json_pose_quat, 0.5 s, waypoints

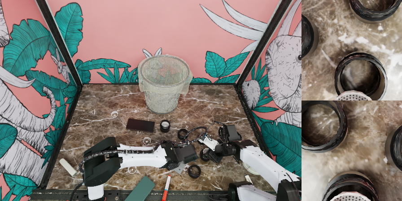R 213 -228 52, 29 32 -90, 76 -65 2, 43. L 158 -54 70, 33 -20 -92, -58 -82 -3, 43. Camera -141 64 890, 64 0 -77, 1 -100 0
{"right": {"position": [0.213, -0.228, 0.052], "rotation": [0.086, -0.885, -0.411, -0.204], "gripper": 0.043}, "left": {"position": [0.158, -0.054, 0.070], "rotation": [0.047, 0.933, -0.299, 0.192], "gripper": 0.043}}

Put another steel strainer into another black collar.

{"right": {"rotation": [0.086, -0.885, -0.411, -0.203], "gripper": 0.000}, "left": {"position": [0.161, -0.064, 0.081], "rotation": [0.064, 0.931, -0.298, 0.203], "gripper": 0.000}}
